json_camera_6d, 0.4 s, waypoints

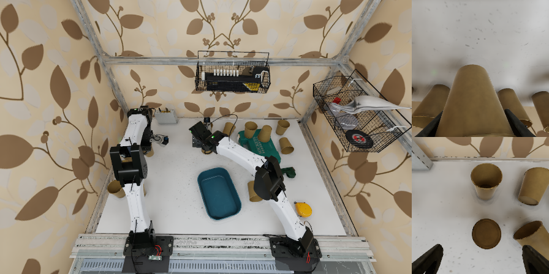R 2 11 950, -2 -11 99, 100 1 2, 93. L -317 57 944, -23 62 75, 9 78 -62, 67. Camera 883, 0 -63 -78
{"right": {"position": [0.002, 0.011, 0.950], "rotation": [0.012, -0.994, -0.112, 1.000, 0.010, 0.019], "gripper": 0.093}, "left": {"position": [-0.317, 0.057, 0.944], "rotation": [0.969, 0.077, 0.237, 0.088, 0.783, -0.616], "gripper": 0.067}}

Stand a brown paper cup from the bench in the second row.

{"right": {"position": [0.005, 0.014, 0.956], "rotation": [0.000, -0.995, -0.103, 1.000, 0.000, -0.007], "gripper": 0.094}, "left": {"position": [-0.324, 0.058, 0.942], "rotation": [0.964, 0.091, 0.250, 0.089, 0.774, -0.627], "gripper": 0.056}}
